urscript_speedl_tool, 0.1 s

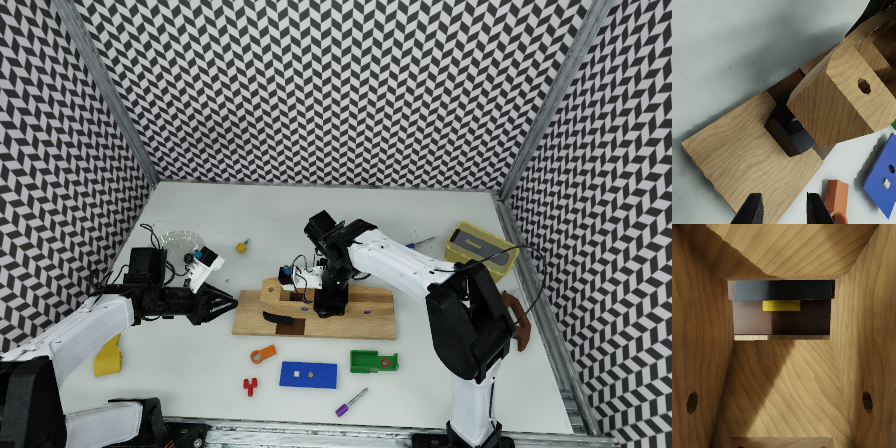R -21 730 394, -26 97 1, 3 -1 100, 76. L -231 714 378, 73 60 32, 63 -44 -64, 26. Camera 817, 1 76 65, 100 -1 0

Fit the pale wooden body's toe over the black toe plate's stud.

speedl(in_tool([-0.007, -0.001, 0.023, 0.00, 0.00, 0.00]), a=5) # right
rq_move(159) # right
speedl(in_tool([0.000, 0.000, 0.000, 0.00, 0.00, 0.00]), a=5) # left
rq_move(184) # left
